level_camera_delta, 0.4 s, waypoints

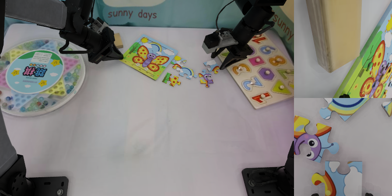R 249 512 445, -34 93 -14, -36 0 93, 50. L -74 516 461, 66 73 17, 71 -68 17, 0. Camera 533, 3 86 51, 100 -3 0

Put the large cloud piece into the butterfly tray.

R500506501500501501501 L496504498498498502500
